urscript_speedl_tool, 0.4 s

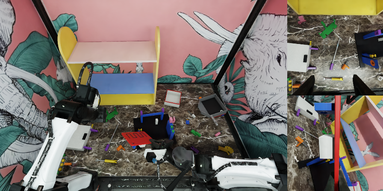R 36 661 264, -72 26 65, 28 -75 61, 5. L -220 598 367, 4 89 45, 100 -5 -1, 62. Camera 878, 0 77 64, 100 0 0

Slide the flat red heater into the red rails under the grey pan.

speedl(in_tool([-0.007, 0.112, 0.032, -0.27, 0.09, 0.37]), a=5) # right
rq_move(255) # right
speedl(in_tool([0.010, 0.072, 0.023, -0.30, 0.50, 0.12]), a=5) # left
rq_move(91) # left
